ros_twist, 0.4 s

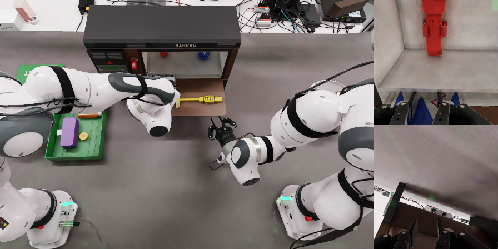R 371 -179 95, 89 25 -37, -37 87 -32, 35. L 555 71 169, 93 0 -38, 1 -100 2, 33. Camera -57 0 1049, 39 -4 -92, -3 -100 3

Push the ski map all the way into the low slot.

right_twist: {linear: {x: -0.001, y: 0.001, z: 0.000}, angular: {x: 0.00, y: 0.00, z: 0.00}}
right_gripper: {position: 0.034}
left_twist: {linear: {x: 0.017, y: 0.000, z: 0.001}, angular: {x: 0.01, y: -0.02, z: 0.01}}
left_gripper: {position: 0.034}
